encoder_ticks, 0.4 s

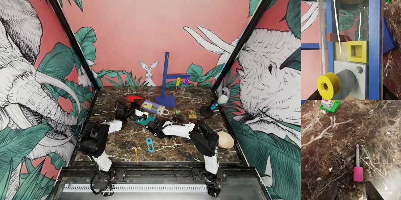R joints 56 115 74 -55 40 101, 283 -89 43, 49 -43 -76, -68 -73 -2, 39. L joints -12 98 43 44 32 93, 424 108 173, 67 -72 -16, -15 9 -99, 71. Camera -106 52 886, 62 0 -78, 0 -100 0
2682,3358,2894,1425,2506,3194,39,1909,3164,2541,2550,2416,3111,71

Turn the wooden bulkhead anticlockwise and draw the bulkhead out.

2614,3185,2845,1451,2343,3109,39,1909,3164,2541,2550,2416,3111,30
